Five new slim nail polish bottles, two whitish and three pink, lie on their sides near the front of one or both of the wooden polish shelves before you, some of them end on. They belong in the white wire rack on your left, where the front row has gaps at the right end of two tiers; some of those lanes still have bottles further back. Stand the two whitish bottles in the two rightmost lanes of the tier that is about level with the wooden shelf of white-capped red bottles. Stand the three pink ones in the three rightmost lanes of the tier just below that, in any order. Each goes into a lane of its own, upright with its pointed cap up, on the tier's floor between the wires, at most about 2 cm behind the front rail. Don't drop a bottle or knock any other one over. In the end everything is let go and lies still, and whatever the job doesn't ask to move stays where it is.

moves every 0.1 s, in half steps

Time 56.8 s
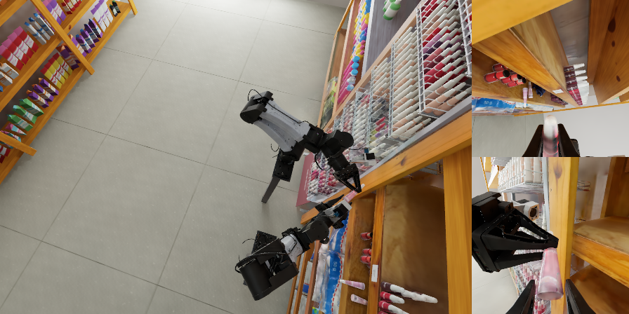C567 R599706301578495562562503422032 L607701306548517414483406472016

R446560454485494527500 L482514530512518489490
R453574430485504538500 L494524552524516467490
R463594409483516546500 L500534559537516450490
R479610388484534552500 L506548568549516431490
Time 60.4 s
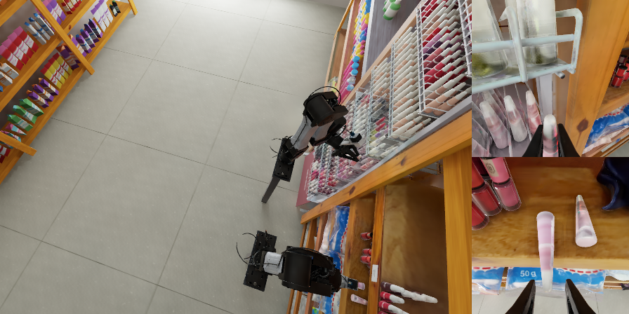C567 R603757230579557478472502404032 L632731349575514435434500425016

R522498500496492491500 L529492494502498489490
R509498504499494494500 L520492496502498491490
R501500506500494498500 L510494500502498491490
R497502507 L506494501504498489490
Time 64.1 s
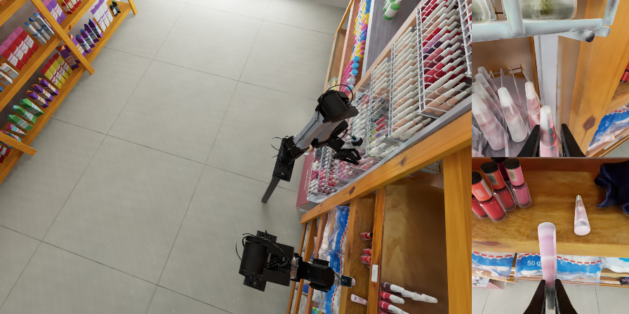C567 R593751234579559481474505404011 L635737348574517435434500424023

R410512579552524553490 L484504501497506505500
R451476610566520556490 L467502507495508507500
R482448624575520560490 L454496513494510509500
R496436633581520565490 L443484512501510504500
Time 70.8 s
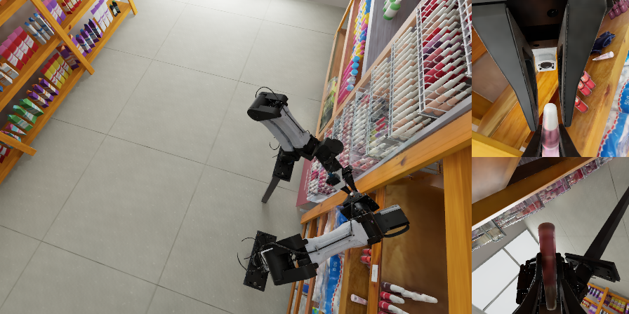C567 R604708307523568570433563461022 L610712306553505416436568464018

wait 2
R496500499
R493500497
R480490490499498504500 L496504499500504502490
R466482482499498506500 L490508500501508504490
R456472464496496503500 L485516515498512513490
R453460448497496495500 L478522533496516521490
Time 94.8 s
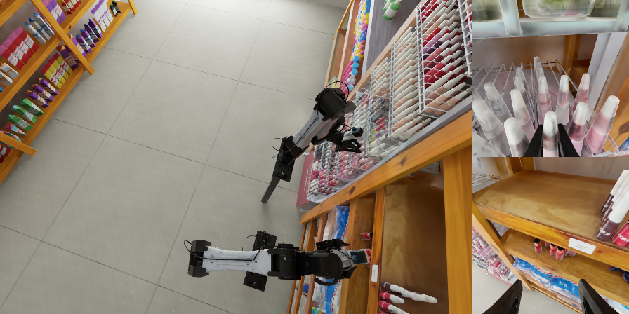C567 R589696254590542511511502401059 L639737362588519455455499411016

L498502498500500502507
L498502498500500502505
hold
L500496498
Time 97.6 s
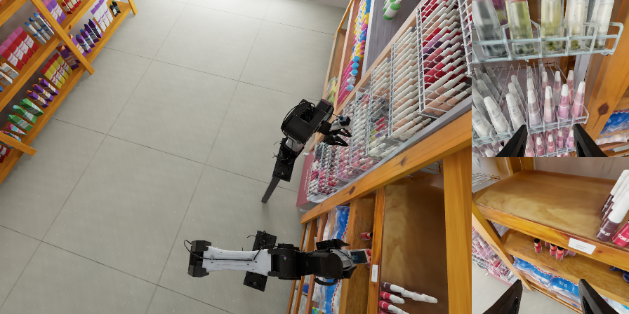C567 R589696254590542511511502401059 L624729370587518455454499411050

hold
hold
hold
hold
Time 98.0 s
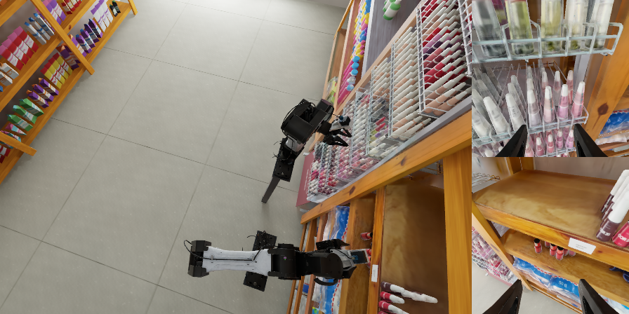C567 R589696254590542511511502401059 L624729370587518455454499411050

hold
hold
hold
hold
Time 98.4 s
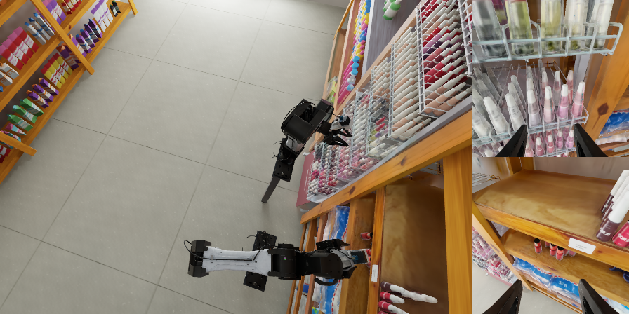C567 R589696254590542511511502401059 L624729370587518455454499411050

hold
hold
hold
hold
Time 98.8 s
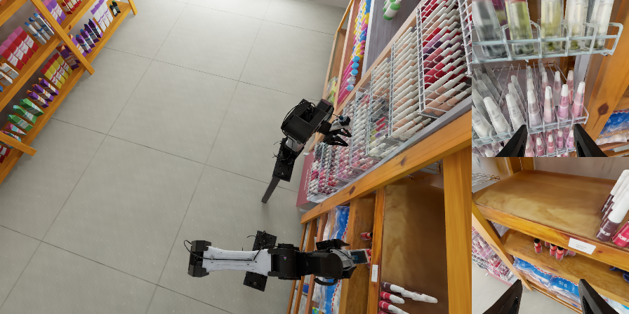C567 R589696254590542511511502401059 L624728370587518455454499411050

done
